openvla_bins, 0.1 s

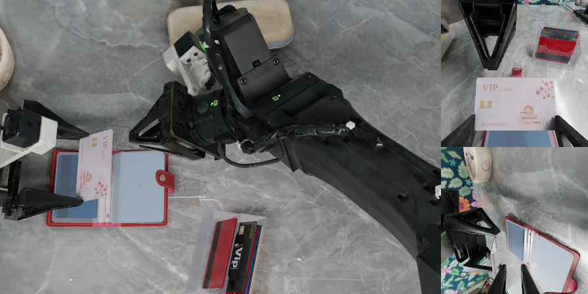R -94 -12 725, -82 20 54, 57 29 76, 18. L -180 25 724, 92 15 37, 0 93 -37, 85. Camera 752, 0 -35 -94

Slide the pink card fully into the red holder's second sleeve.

130 130 132 128 128 128 48 126 128 128 128 119 132 213
